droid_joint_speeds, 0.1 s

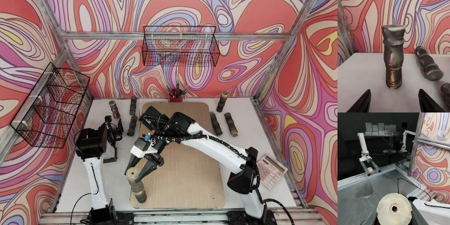R joints 60 120 130 -68 -79 -59, 76 161 368, -80 58 -15, 58 81 3, 37. L joints 8 135 48 83 5 0, 516 368 54, 99 7 -8, 7 -100 0, 65. Camera -112 61 894, 63 -2 -78, -2 -100 1

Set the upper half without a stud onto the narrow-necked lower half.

[0.00, -0.03, -0.18, 0.13, 0.07, 0.09, 0.66, 0.00, 0.00, 0.00, -0.01, 0.00, 0.00, 0.27]
